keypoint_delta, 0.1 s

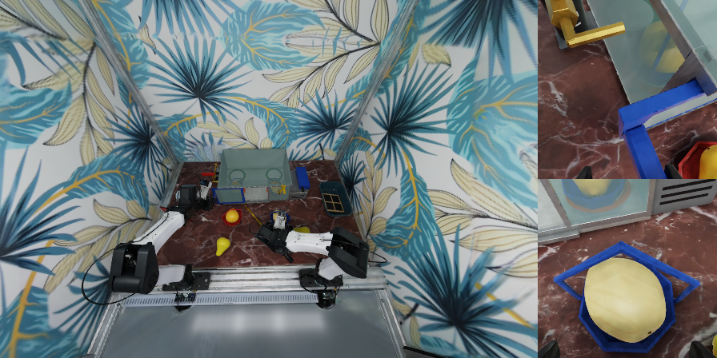R 80 843 348, 13 61 78, 98 2 -19, 86. L -284 795 463, 26 69 67, 95 -6 -31, 48. Camera 923, 2 80 60, 100 -3 0

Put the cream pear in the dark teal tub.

R506511523475496496487499515 L500500500504500499496500501
